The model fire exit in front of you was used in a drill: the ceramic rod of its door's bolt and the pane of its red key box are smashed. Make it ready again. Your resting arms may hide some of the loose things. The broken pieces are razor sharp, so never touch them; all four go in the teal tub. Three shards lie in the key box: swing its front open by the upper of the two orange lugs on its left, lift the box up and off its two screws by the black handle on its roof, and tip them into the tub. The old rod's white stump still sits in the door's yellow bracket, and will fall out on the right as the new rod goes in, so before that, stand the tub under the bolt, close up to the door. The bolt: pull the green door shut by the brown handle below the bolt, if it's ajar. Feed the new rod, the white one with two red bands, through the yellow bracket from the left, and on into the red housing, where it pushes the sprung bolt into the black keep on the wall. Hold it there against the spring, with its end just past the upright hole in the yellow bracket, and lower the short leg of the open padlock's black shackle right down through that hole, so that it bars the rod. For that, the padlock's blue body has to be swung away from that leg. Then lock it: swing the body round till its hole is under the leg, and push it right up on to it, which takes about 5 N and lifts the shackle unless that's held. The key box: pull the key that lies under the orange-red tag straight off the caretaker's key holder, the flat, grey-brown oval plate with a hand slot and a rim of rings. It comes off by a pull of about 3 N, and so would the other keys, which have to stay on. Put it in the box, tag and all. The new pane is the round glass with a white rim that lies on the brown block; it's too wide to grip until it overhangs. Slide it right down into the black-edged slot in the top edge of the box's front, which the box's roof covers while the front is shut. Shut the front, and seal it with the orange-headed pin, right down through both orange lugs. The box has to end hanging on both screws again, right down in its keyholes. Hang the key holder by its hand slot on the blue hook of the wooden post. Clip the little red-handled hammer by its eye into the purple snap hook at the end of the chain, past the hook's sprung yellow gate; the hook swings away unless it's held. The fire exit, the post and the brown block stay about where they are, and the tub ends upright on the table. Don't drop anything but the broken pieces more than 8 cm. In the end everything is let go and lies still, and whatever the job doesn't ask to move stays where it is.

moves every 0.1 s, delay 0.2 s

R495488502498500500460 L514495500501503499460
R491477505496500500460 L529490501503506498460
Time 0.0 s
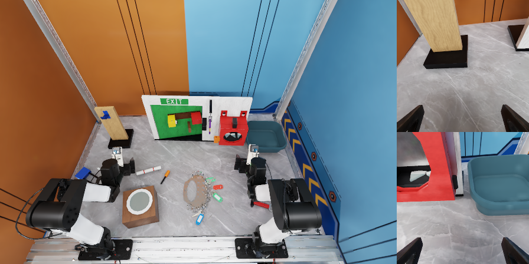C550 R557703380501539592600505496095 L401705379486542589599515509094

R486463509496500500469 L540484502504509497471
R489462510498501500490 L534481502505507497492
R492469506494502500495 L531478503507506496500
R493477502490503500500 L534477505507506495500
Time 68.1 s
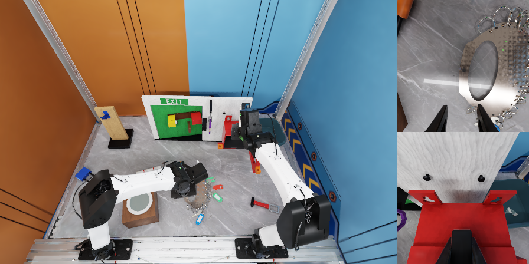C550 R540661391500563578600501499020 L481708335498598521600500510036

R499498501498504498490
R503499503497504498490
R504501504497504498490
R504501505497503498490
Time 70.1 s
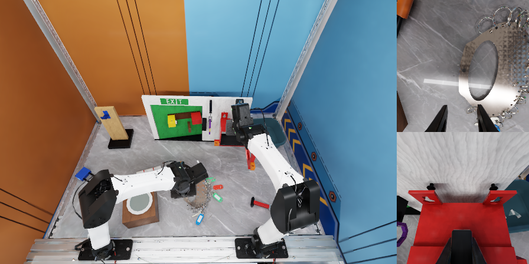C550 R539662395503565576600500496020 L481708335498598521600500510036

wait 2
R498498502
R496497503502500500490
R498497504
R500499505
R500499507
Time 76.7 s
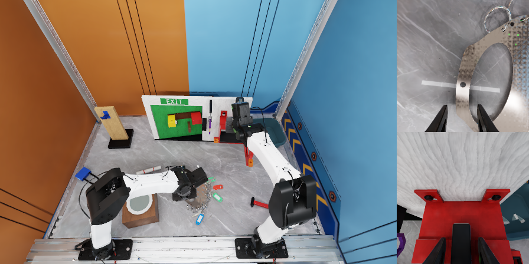C550 R538657396501561579600503497039 L481720336498598521599500510036

R499496469493486495500 L498508503
R497508469491479493500 L498506502
R494515469491474492500 L497507501
R492524471490472492500 L497507501
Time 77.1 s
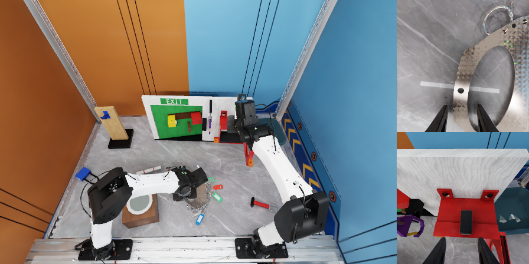C550 R538650390495560580600502505039 L481721337499598522599499510036

R488529472490470492500 L497506500
R487531472490469492500 L498504500
R486531471491469492500 L498504500
R486532470491468493500 L498504500
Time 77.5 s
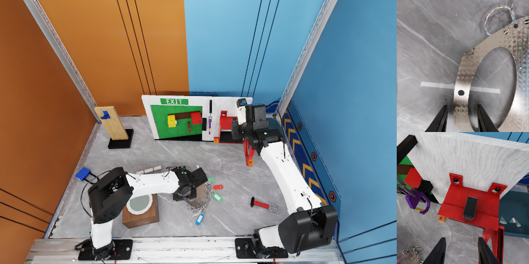C550 R537653383478564574595496531039 L481721337499598522600499509036

R486533469491468493500 L498503500
R486536469491468494500 L498504500
R486538468491468494500 L498504500
R486540466491468495500 L498503500
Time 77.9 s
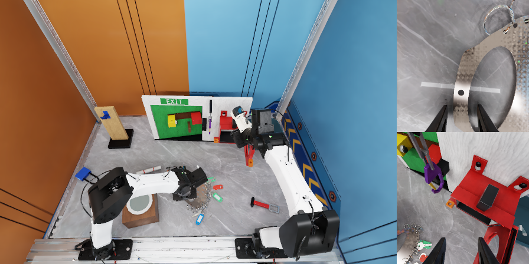C550 R536659377464568564583492555039 L481721337499598522600499509036

R486540466492468495500 L498503500
R486542465491468496500 L498503500
R486543465491468496500 L498503500
R487546464490468496500 L498503500
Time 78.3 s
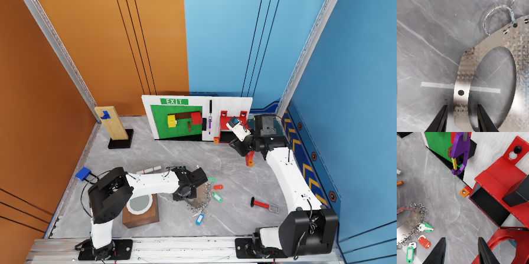C550 R534667371453571552566489575039 L481721337499598522600499509036

R487551464489468496500 L498503500
R487556463488468497500 L498503500
R488556461487468497500 L498503500
R488556460487468498500 L498503500
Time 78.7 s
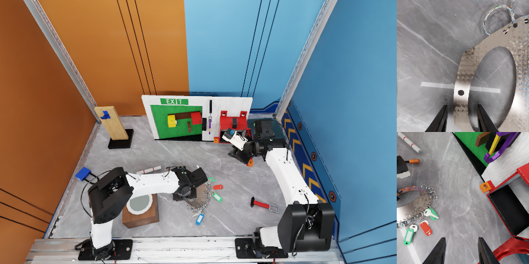C550 R532678366446576536543487590039 L481721337499598522600499509036

R487555460488469498500 L498503500
R489543464489476499500 L498503500
R490543463488478499500 L498503500
R490540465488479500500 L498503500
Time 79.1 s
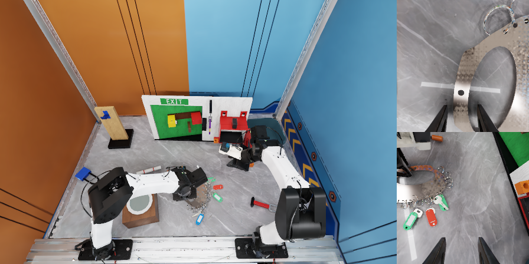C550 R531691361443579521520488597039 L481721337499598522600499509036

R490542465487479500500 L498503500
R490534468487484501500 L498503500
R491528469488485502500 L498503500
R491524471489487502500 L498503500
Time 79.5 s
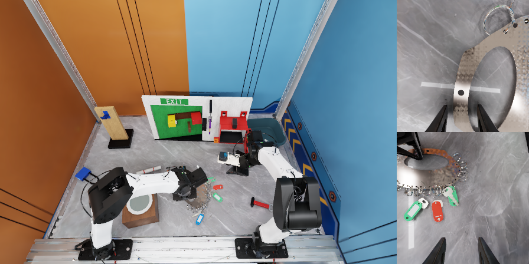C550 R530699357443582511506490599039 L481721337499598522600499509036

R491526470488487502500 L498503500
R491526469487489502500 L498503500
R492527468486490502500 L498503500
R492529466484491501500 L498503500
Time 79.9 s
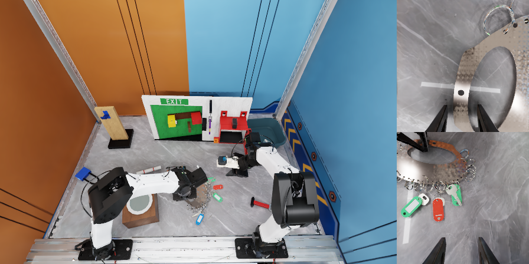C550 R529701358443582510497485599039 L481721337499598522600499509036

R493532463482491501500 L498503500
R493535460480491501500 L498503500
R494536457478492500500 L498503500
R495536456476493500500 L498503500
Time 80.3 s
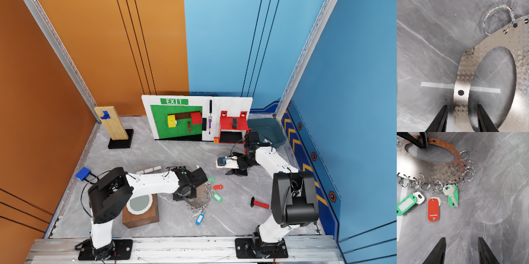C550 R529701359443581512492479597039 L481721337499598522600499509036

R495536454475495500500 L498503500
R496536453474496500500 L498503500
R497536453473496500500 L498503500
R497536453473496500500 L498503500
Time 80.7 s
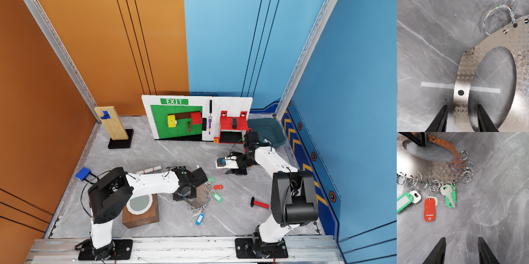C550 R528701360443581513489477597039 L481721337499598522600499509036

R497536453473496500500 L498503500
R497533454474497500500 L498504500
R497531455474498500500 L498503500
R499529457475499500500 L498503500
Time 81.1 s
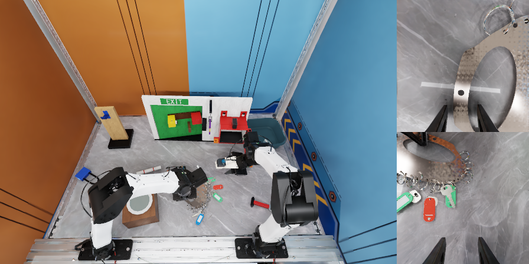C550 R527701360443581512487476596039 L481721337499598522600499509036

R500500500500500500500 L500500500
R500500500
R501494502
R501497497497500500500
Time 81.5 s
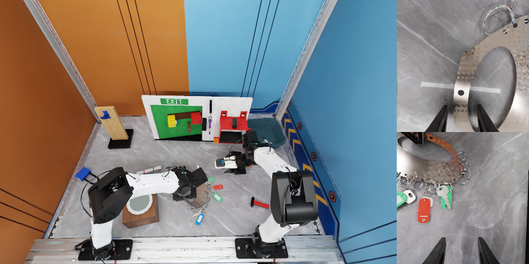C550 R527701362442580517486470595039 L481721337499598522600499509036

R501497497496500500500
R501497496496500500500
R501497497496500500500
R501497497496500500500
R501497496496501500500
R501498496497501500500
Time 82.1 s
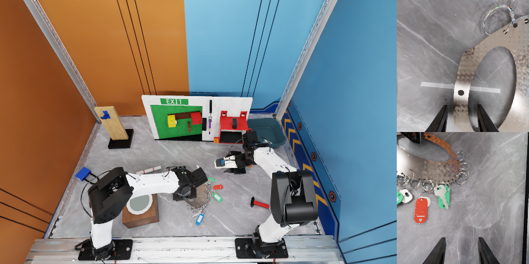C550 R527701363442580516486471595039 L481721337499598522600499509036

R501498497
R501498497
R501498497
R501498498
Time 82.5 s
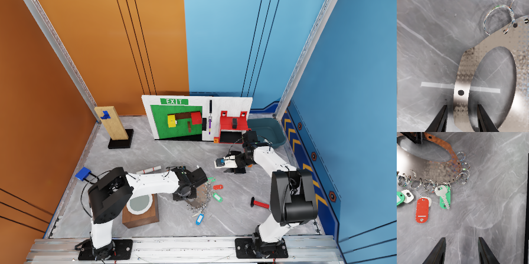C550 R527701362442580515486472595039 L481721337499598522600499509036

R501498498
R500498499
R500498499
R500498499
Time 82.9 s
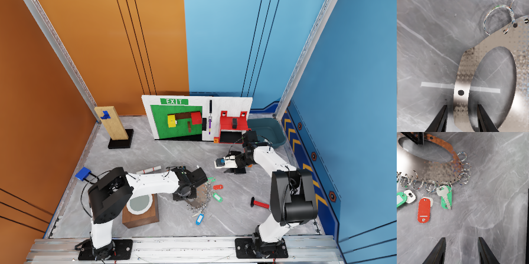C550 R527701362443581514486473595039 L481721337499598522600499509036

R500490494 L500501500500500500492
R500482489 L499501500500500500492
R498486477496501498500 L500501500500500500484
R495491473496501496500 L502501500500500499484
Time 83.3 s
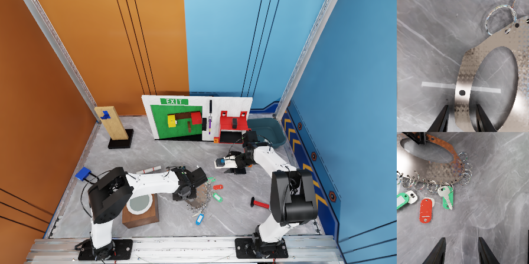C550 R527700358443581510486479597039 L480721337497598521600501509027

R492502472494502494500 L504501501500500498485
R493511475493502492500 L505501500500500497487
R497510489497503493500 L505501500500500497492
R499512501500503493500 L505501500500500497492
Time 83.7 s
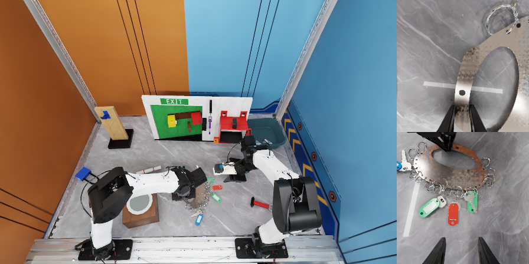C550 R524703345446584497486494599039 L480721337496598521600502509019

R499513509502503494500 L505501500500500497492
R498516511503502495500 L505501500
R498514514504501496500 L505501500
R498512517506501497500 L505501500
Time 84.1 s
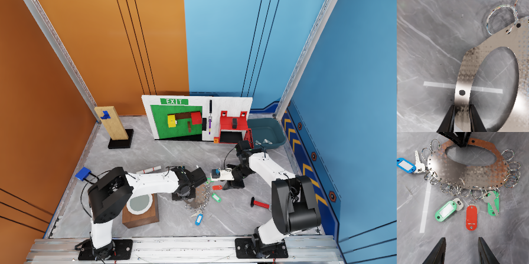C550 R524708341450586491488504599039 L480721337496598521600502509019

R498509520508500497500 L505501500
R497509520508500497500 L505501500
R497509519508500497500 L505501500
R497509519507500498500 L505501500
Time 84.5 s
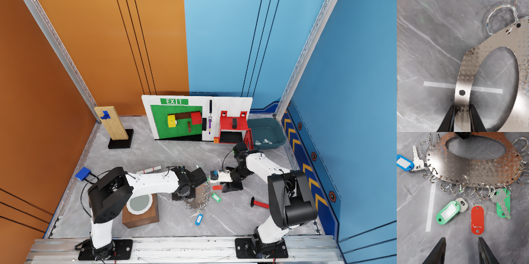C550 R524711341452587489489507599039 L480721337496598521600502509019

R498508519507500498500 L505501500
R498508519507499498500 L505501500
R498505519509499498500 L505501500
R497502519510499499500 L505501500
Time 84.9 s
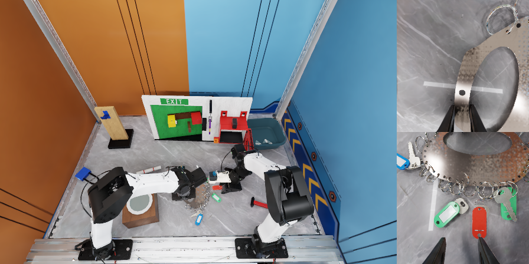C550 R523714341453587486490511599039 L480721337496598521600502509019

R498500520510499499500 L505501500
R498499519510499499500 L505501500
R498499518510499499500 L505501500
R498499519510499499500 L505501500
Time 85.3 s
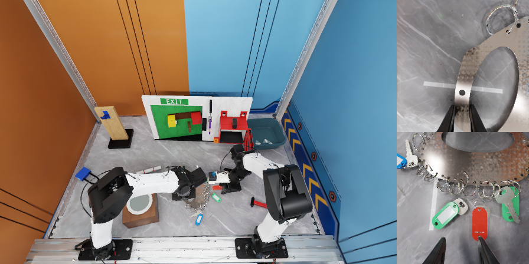C550 R523714341453587486490510599039 L480721337496598521600502509019

R498499517509499500500 L505501500
R499498514507499500500 L505501500
R499498510505500500500 L505501500
R499498506503500500500 L505501500
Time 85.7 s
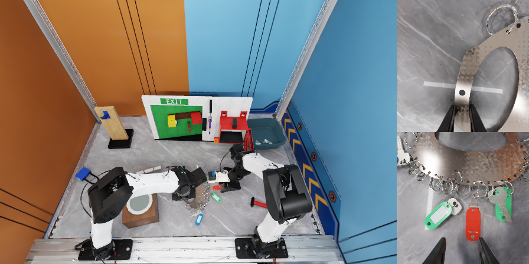C550 R523715344454588491490505599039 L480721337496598521600502509019

R499497504 L505501500
R499497502 L505501500
R500497501 L505501500
R500497501 L505501500
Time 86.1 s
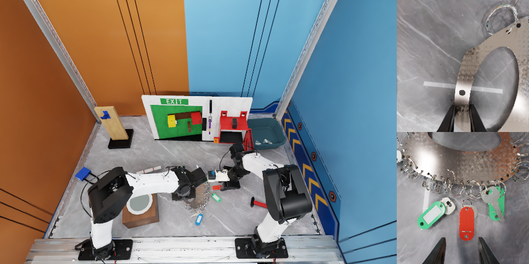C550 R523715345455589493490503599039 L480721337496598521600502509019

R500497501 L505501500
R500497501 L505501500
R500498500 L505501500
L505501500
L505501500
L505501500
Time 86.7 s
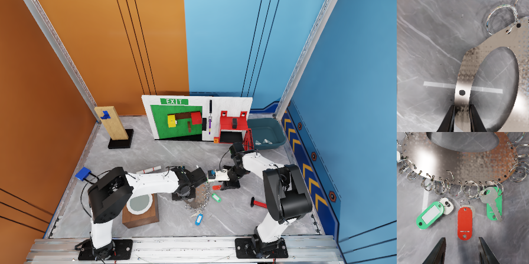C550 R523714346454589493490502599039 L480721337496598521600502509019

L505501500
L505501500
L505501500
L505501500
R496506500501501500500 L505501500
R493510501 L505501500
R493511501 L505501500
R494514500501502500500 L505501500
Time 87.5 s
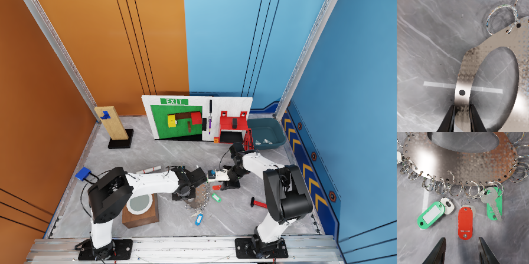C550 R522714346454589494490501599039 L480721337496598521600502509019

R496516500 L505501500
R496517499 L505501500
R496515499 L505501500
R496516499 L505501500
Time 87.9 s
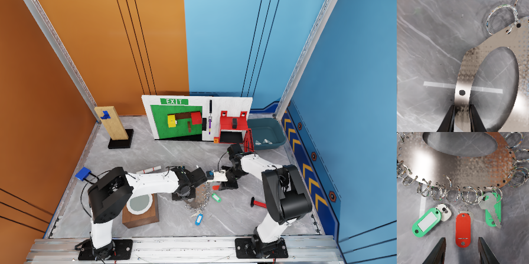C550 R520716346454588496490499600039 L480721337496598521600502509019

R497518497 L505501500
R497520497 L505501500
R498518496 L505501500
R499515497 L505501500
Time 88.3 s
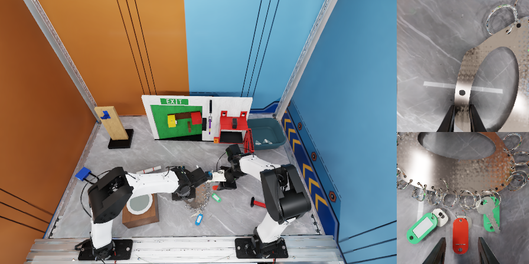C550 R519718347453588497491499600039 L480721337496598521600502509019

R500513497 L505501500
R501512497 L505501500
R501512496 L505501500
R501512496 L505501500
